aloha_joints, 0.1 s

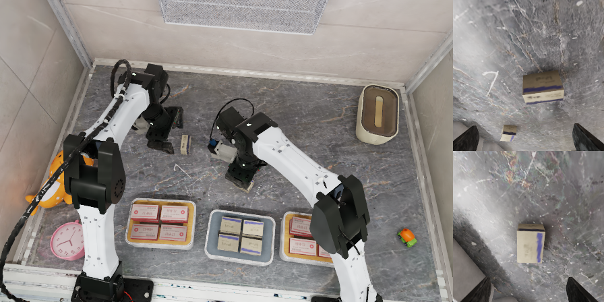R joints 43 129 115 -76 1 -23, 327 -10 87, 0 0 -100, 90 -43 0, 73. L joints -7 125 109 -73 19 -87, 419 202 91, -5 -32 -95, 99 -15 0, 88. Camera -25 29 917, 45 2 -89, 9 -100 2
[-0.116, 2.188, 1.898, -1.282, 0.325, -1.516, 0.93, 0.743, 2.251, 2.011, -1.326, 0.010, -0.407, 0.77]

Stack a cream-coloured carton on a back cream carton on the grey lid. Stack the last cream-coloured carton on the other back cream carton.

[-0.103, 2.219, 1.942, -1.240, 0.369, -1.713, 0.94, 0.735, 2.257, 2.016, -1.327, 0.011, -0.397, 0.78]
